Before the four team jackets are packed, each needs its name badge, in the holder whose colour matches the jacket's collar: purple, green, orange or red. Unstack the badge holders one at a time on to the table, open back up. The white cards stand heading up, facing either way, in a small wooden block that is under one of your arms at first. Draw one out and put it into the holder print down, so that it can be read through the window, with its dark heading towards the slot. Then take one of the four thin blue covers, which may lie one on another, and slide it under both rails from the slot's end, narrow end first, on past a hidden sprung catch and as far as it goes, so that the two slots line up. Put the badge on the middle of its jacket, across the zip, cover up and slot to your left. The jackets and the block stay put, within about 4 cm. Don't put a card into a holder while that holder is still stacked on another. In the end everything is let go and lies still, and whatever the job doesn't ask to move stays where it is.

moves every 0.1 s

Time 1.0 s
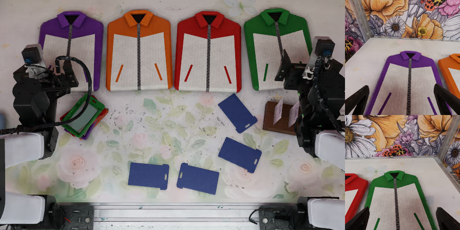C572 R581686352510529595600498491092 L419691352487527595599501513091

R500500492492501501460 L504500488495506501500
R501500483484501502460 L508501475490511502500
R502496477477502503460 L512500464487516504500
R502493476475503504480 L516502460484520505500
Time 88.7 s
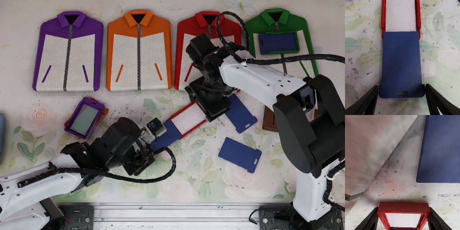C572 R517717322483598486558498418066 L482714298547582533558500418066

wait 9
L502501500500501500508
L503501502
L505501503
L507500504
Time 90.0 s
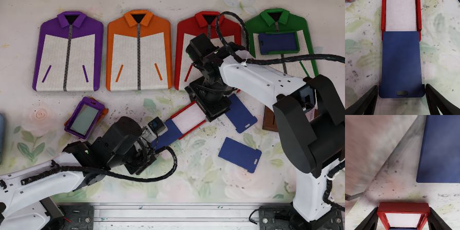C572 R517717322483598486558498418066 L483715299547582533558500418066

L506499503
L504499502
hold
hold
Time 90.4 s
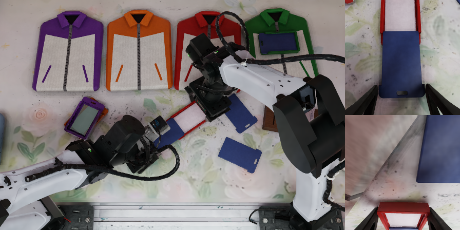C572 R517717322483598486558498418066 L485715300547582533557500418066

hold
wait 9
L503499503499500502500
L506498505498501503500
L511499509
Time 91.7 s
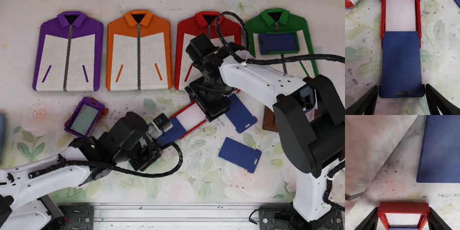C572 R517717322483598486558498418066 L486714301546583532557500418066

L514500509
L516501510500500501500
L518501511
L519500513501499499500
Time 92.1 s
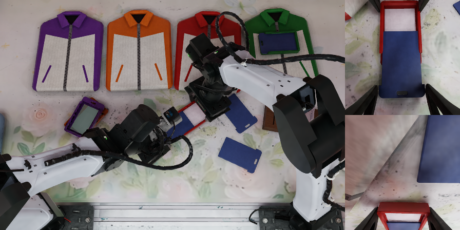C572 R517717322483598486558498418066 L491714304545583532557501418066

L520500513
L517499511
L515499509
L513498508
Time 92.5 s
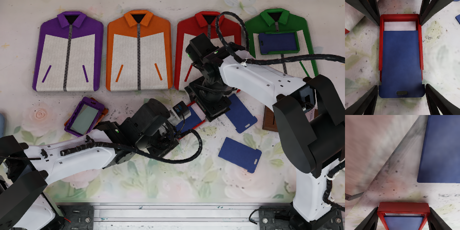C572 R517717322483598486558498418066 L497715308545583532557501418066

L511498507
L511498507
L508498505
R501501499 L508498504
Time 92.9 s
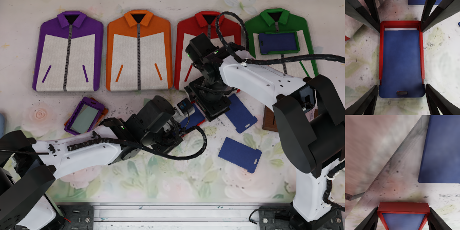C572 R517717322483598486558499418066 L499715310545583533557501418066

R501502499 L509497505
R501501499 L510497506501500498500
R501501499 L508498504
R501501498 L506498502
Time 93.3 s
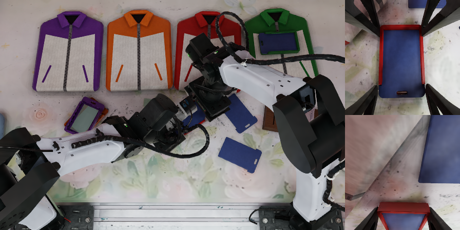C572 R517717322483598486558499418066 L500715311544583533557501418066

R501501498 L505497502
R501501499 L505497502
R501501499 L505497502
R501501499 L505497502
R501501499 L505497502
R501501499 L505497502
L505497502
L505496502
L505497502
L505497502
L505497502
L501497500501501498523
L499498498501501497523
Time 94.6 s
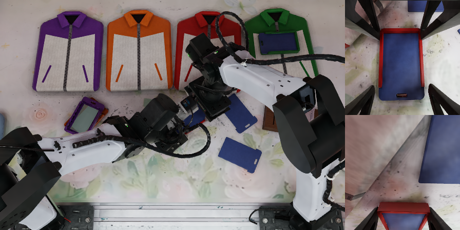C572 R517717322483598486558499419066 L501715312546583533557501418075

R502489501 L493495495500501499514
R504477502 L484494490
R503478502 L476487484497500504500
R503478503 L470480480496500505500
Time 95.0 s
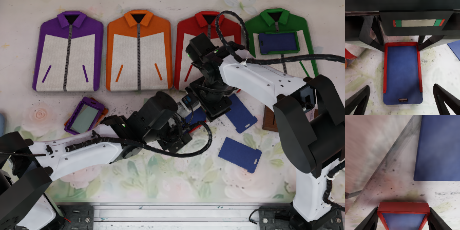C572 R517716321484597484558496419066 L504707313552577537557501418089

R501480505 L471490481495500506500
R500481506 L472505482494500508500
R499481507503500502490 L474519484492500510500
R499481508503500502490 L475521485493500510500
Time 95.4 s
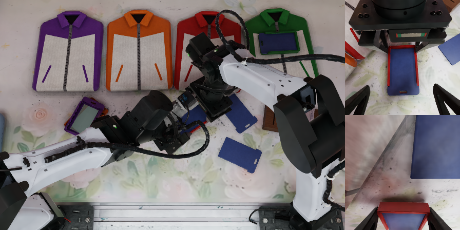C572 R517715321485597484558495419066 L503702312553576537557501418089

R500475508503500502490 L477519486493500509500
R502471506 L478518486494500509500
R504463506502505501490 L469510490492497510500
R506459506501509501490 L463499495490494510500
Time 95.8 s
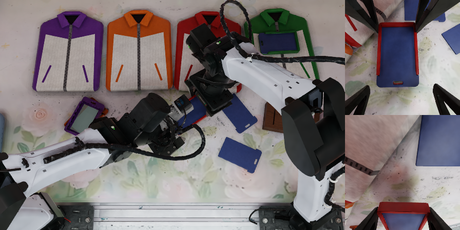C572 R517707323483598486557498418066 L497705309547582534558500419089

R511466517500514500490 L456492501489491510500
R516474527500517500490 L454492503489490510500
R518484531499517499490 L458494502489491509500
R519497533498517499490 L457496500489492510500
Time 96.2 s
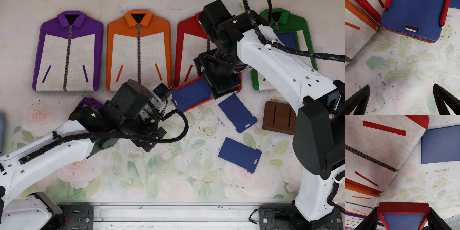C572 R520697333479598493543503410066 L483703312536588531568498426089

R518508534496517498490 L457496500488492510500
R516514533495516498490 L459494500489493509500
R517513536496516499490 L457494500488492509500
R517511538497517499490 L456494499488493510500
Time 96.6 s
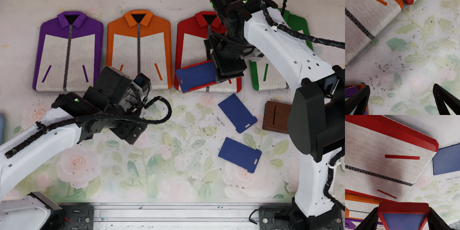C572 R525698344479598494528500404066 L470702315526593526576497435089

R516510536498516500490 L458494498488493509500
R517512537498516499490 L457495498488493510500
R517514537497517499490 L455497497486492510500
R516514535497516499490 L457499497486493510500
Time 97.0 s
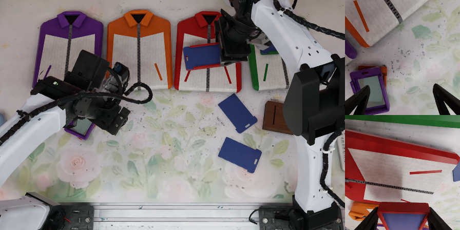C572 R530699358477597499512501401066 L458699318517596520583497444089

R515517529497515499490 L455501497485493511500
R514519522497514499490 L453502495485493512500
R511519518497512499490 L456502495486493511500
R507521514497512500490 L462511494486493511500
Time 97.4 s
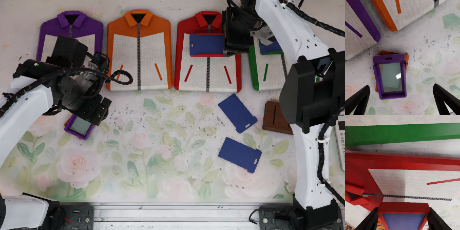C572 R533702365478597500499500400066 L445699320508599512588498453089

R505523510498512500490 L468519493485493511500
R503524505498507500490 L478517492488495509500
R502525503499503500490 L485510492491497506500
R502523502499499499490 L492501493495499504500
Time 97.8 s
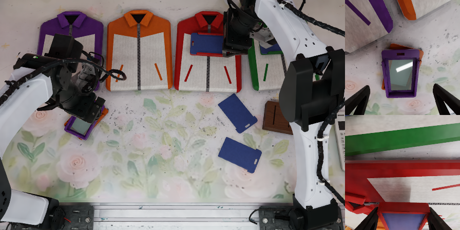C572 R534706366478597500493499400066 L440704320503600505590500457089

R501523502499497499490 L494500494496499503500
R501520502 L494500494496500503500
R501520501 L494500493496500503500
R502519501 L495500494496500503500
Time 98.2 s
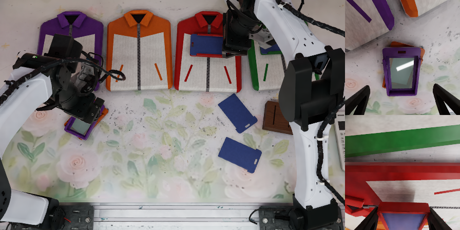C572 R534707366477597501494499400066 L439703319501600503591500458089

R502518500 L497500496497500502500
R502517500499498500525 L498501498
R502517500499499499525 L499501498
R502516500499499499518
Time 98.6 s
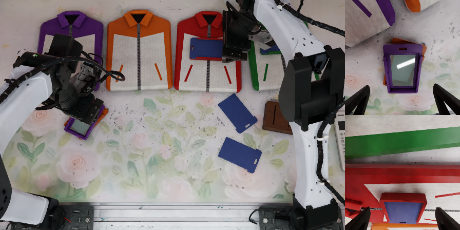C572 R534708366478597500495499400090 L438703319500600501591501458089

R502512501
R501509500
R502506500
R502497499
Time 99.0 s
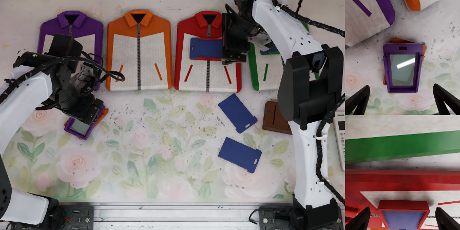C572 R534711366478598500496499400090 L438703318500600501591501458089

R501488500
R501479499
R501470499
R509468490501492499460
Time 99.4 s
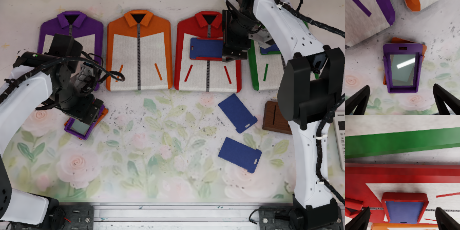C572 R534707367478598500497499400081 L438703318500600501590501457089

R518469480501485498460
R527471470501479497460
R532464467504475497481
R523464477506480498490
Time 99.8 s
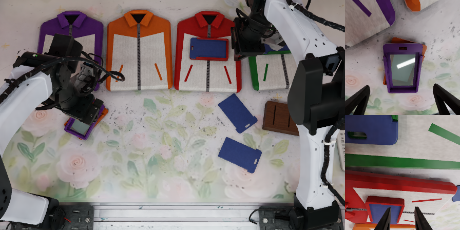C572 R541706359481598493511496401033 L438703318500600501591501457089

R522466477507479498500
R523472474506477498500
R519478477504481498500
R523474479506479498500
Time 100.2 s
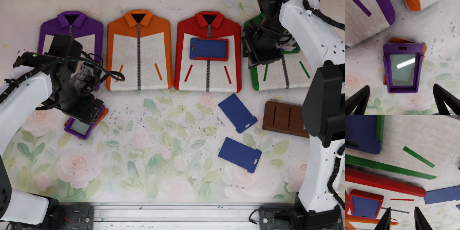C572 R548701350484598492531497405033 L438703318500600501591501457089

R525473478507477498500
R520476479506481498500
R522474478507480498500
R524475476507477498500
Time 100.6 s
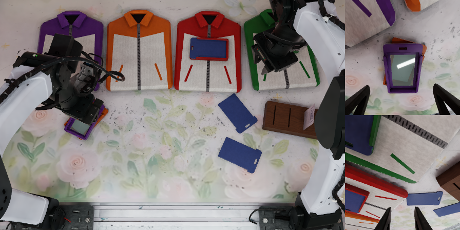C572 R556697343487599492550499413033 L438703319500600501591501457089

R520479479505481498500
R523477479506479498500
R525477476506477498500
R520481476504481498500
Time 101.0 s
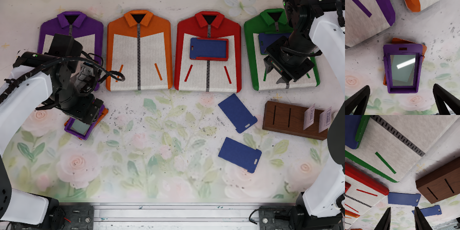C572 R564695335490599492566500425033 L438703319500600501591501457089

R523478476505479498500
R524478474505477497500
R520482476504481498500
R523480474504479497500
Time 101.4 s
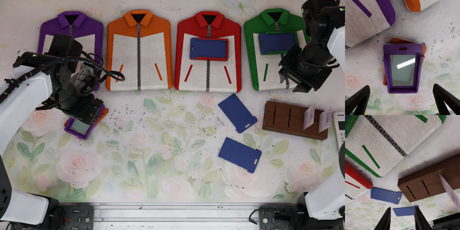C572 R571691329494600493579501438033 L438703319500600501591501457089

R524481472504477497500
R519484475503480498500
R520484476503481498500
R517485478504482498500
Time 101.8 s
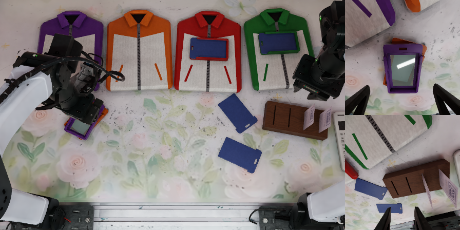C572 R577689323496600495587501452033 L438703319500600501591501457089

R517487477503483498500
R514487480503485498500
R511491485503486498500
R507496487502487498500
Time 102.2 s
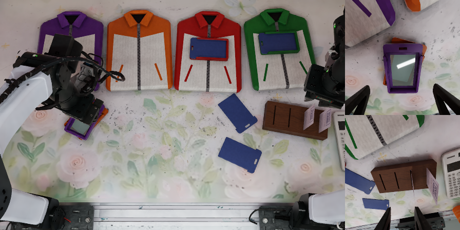C572 R583688317499600495594500466033 L438703318500600501591501457089

R506499489502489499500
R505498493503490499500
R505497495505492499500
R505497496505492499500
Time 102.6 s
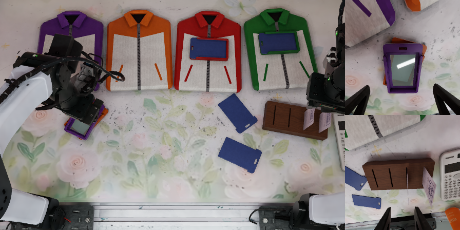C572 R585690314500600494597499475033 L438703318500600501591501457089

R505497496505492499500
R504495498504495499500
R502494500504497499500
R500492501504498499500
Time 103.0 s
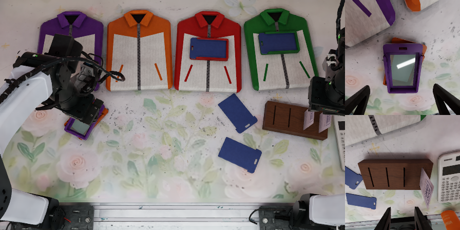C572 R586691313501600495598498480033 L438703318500600501591501457089

R499492500504499500500
R499492499503500500500
R499492499503500500500
R499494499
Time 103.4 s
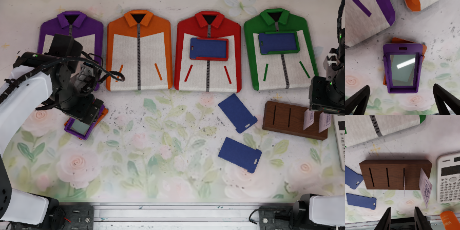C572 R586690313501600497598498480033 L438703318500600501591501457089

R499496499
hold
hold
hold
R499506498 L501508499
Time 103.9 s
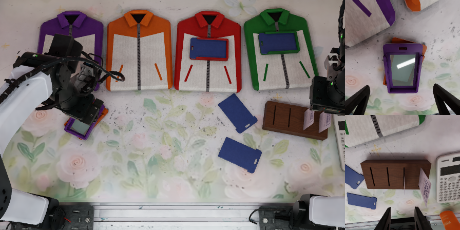C572 R586689313501600499598498480033 L438704318500600501591501457089

R499511498 L501515498
R499514499 L501518497
R500510502 L502514500
R501509505 L502512503
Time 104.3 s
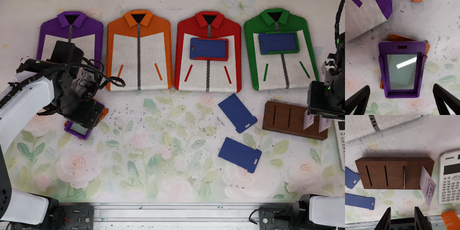C572 R586692311501600496598498480033 L438708317500600501591501457089

R501510505 L502511504
R500511505 L502512502
R500511505 L502513502
R500509506 L501511502
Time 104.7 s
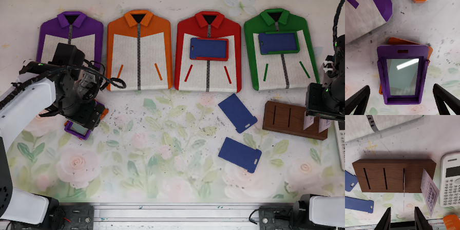C572 R586695311501600497598498480033 L438710317500600502591501457089

R500510505 L501511502
R501510504 L501510501
R501509504 L501508501
R500506504 L501506500
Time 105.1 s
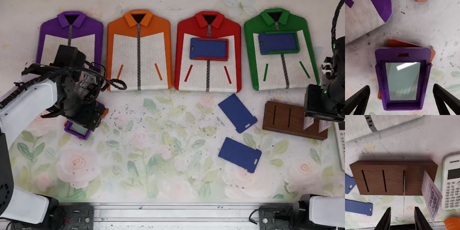C572 R586697311501600498598498480033 L438712318500600502591501457089

R500504504 L501504500
R500504503 L501504500
R500504503 L501504500
R500504503 L501504500
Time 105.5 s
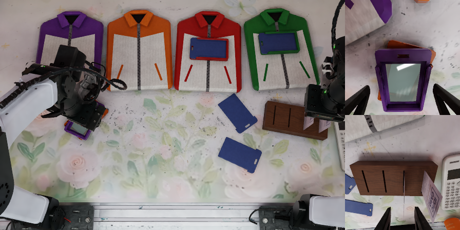C572 R586697312501600498598498480033 L438713318500600502591501457089

R500504502 L501503499
R500504501
R500503500
hold
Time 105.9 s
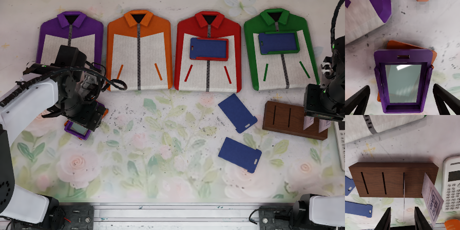C572 R586698312501600498598498480033 L438713318500600501591501458089

hold
hold
hold
R500500500500500500468 L501500500499501500467
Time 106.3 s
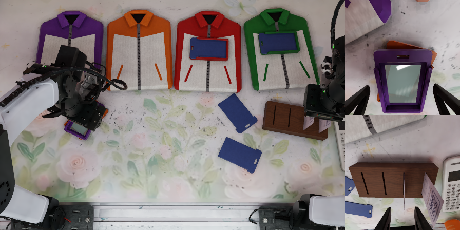C572 R586698312501600498598498480023 L438713318500600501591501458082

R500500500500500500468 L500500500499501500467
R500500500500500500487 L500500500500501500481
L500499500500501500491
L500499500500501500490
L500499500500501500490
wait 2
R500496499 L500493500
R500492499 L500487500
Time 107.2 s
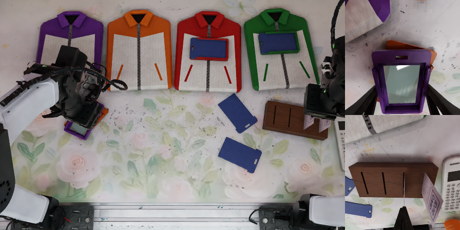C572 R586697312502600498598498480000 L438713317499600500591501458066

R500488500 L500477501
R500483501 L500467502
R500477502 L514467503502505500490
R500474502 L527473501502511500490
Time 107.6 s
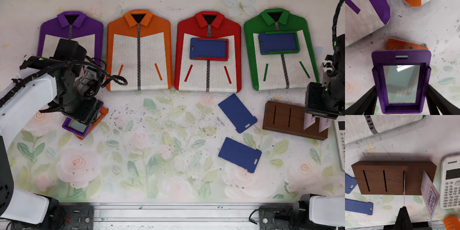C572 R586696312501600497598498480000 L439708318499600500590501457066

R499473501 L538485498501515500490
R499474500 L541493498501515500490
R500474500 L541499499500514500490
R500478500 L528500502500509500490
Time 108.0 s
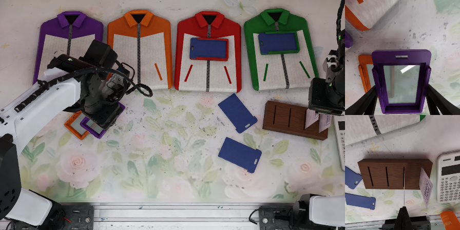C572 R586690313501600497598498480000 L454706316499600500579501438066

R500476500 L529500503501509499490
R500474499 L533500504502510499490
R500470500 L542500505502513499490
R500475500 L534500505502509499490
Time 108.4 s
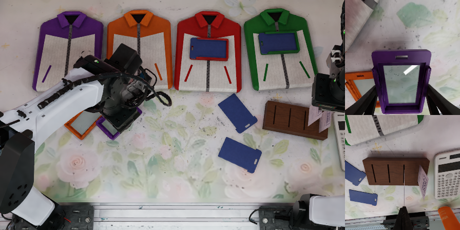C572 R586685313501600497598498480000 L465707315499600499570500428066

R499482499 L518498506502527498490
R499488498 L505497506502547498490
R499489499 L501496507502565498490
R500489500 L501496507502575498490
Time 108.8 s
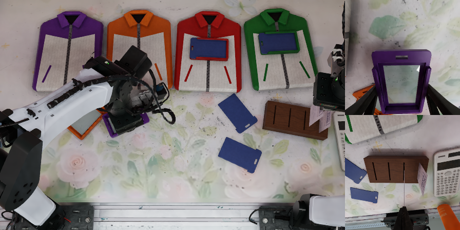C572 R586684312501600496598498481000 L467707315499600499533500406066

R500489501 L501496507502580498490
R500490501503500500500 L501496507502583498490
R500492501 L516498507502566498490
R500496500 L531500506502549498490
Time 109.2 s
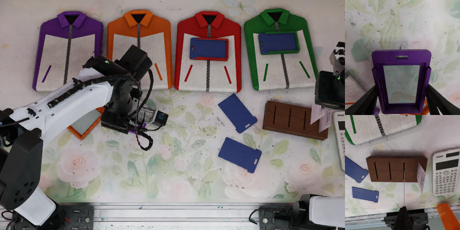C572 R586681313502600498598498480000 L469708316500600499464499407066

L543502506502534498490
L534501503502521499490
L530505504502516498490
L530509505502514498490
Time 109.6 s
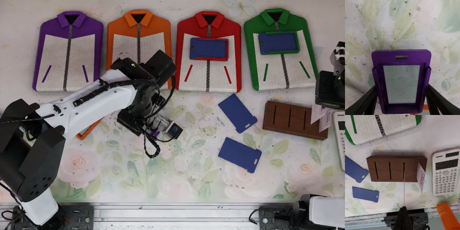C572 R586681313502600498598498480000 L479709315500600499443499418066

L524514506502511498490
L518517505502507498490
L508512505502503498490
L504509505
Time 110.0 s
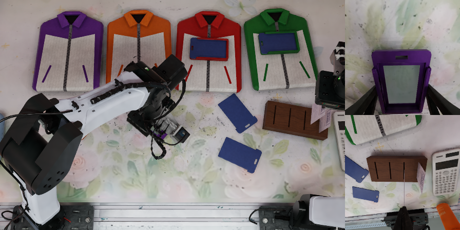C572 R586681313502600498598498480000 L485714316501600500435500424066

L501508504
L499507502
R487498500505494501500 L499506502
R475495499509488501500 L499504501
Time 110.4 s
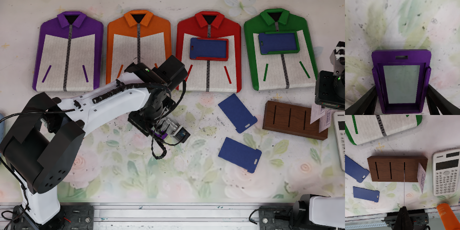C572 R586681313501600499598499480000 L485715316501600500435501424066

R463497497513483502500 L499503501500500500524
R455501497514481503500 L499502501500500500524
R467506500510486503500 L498503501500500500518
R467508503511486503500 L498497500
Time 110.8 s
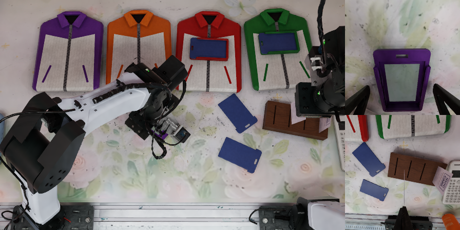C572 R573680311498599512600502500000 L485716316502600501435501424089

R465509505513486502500 L499491500
R469508504511488502500 L499490499
R466505505513487503500 L499480499
R464505507514487503500 L501470501
